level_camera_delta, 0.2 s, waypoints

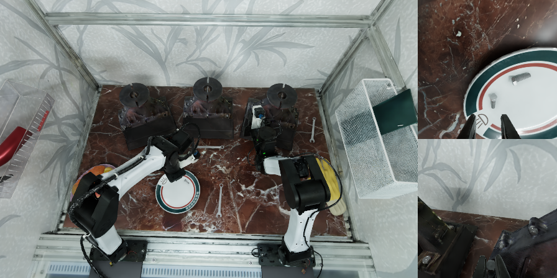R 172 809 501, -15 14 98, 99 -1 15, 10. L -144 868 260, -1 100 0, 52 0 -85, 26. Camera 927, -1 90 43, 100 1 0

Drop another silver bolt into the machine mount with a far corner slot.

R504508502499499499490 L503524492500500499501
